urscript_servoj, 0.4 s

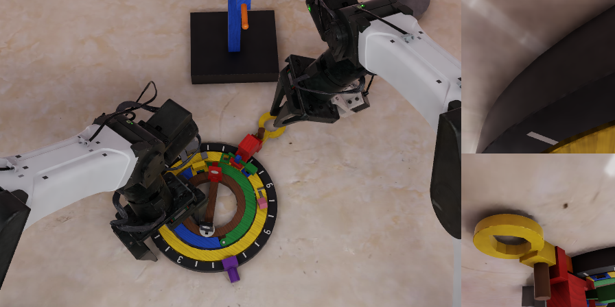R joints 20 126 98 -58 -31 100, 379 -79 73, -11 51 -86, -98 -19 1, 18. L joints -37 108 61 -48 19 -77, 204 85 16, -25 -22 -94, 67 -75 0, 80. Camera -6 -1 845, 39 0 -92, 0 -100 0
servoj([0.3566, 2.1987, 1.7174, -1.0203, -0.5334, 1.7402]) # right
rq_move(206) # right
servoj([-0.6433, 1.8790, 1.0718, -0.8425, 0.3388, -1.3500]) # left
rq_move(38) # left

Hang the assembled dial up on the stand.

rq_move(209) # right
servoj([-0.6410, 1.8818, 1.0699, -0.8325, 0.3443, -1.3504]) # left
rq_move(36) # left
